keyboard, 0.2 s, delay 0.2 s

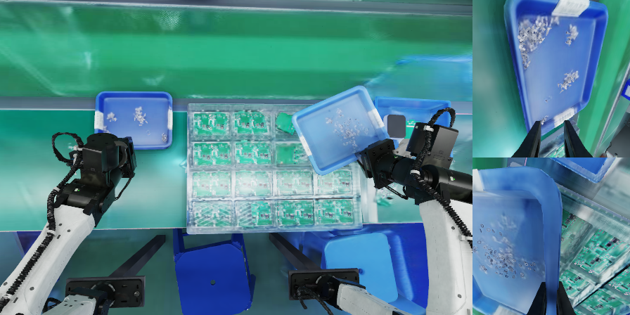R 364 660 70, -12 94 31, 39 33 -86, 10. L -242 736 108, 1 81 58, -1 -58 81, 23. Camera 816, 7 99 10, 100 -7 0

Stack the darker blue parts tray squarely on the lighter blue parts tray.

R> d23 r3 w2 e3 x10
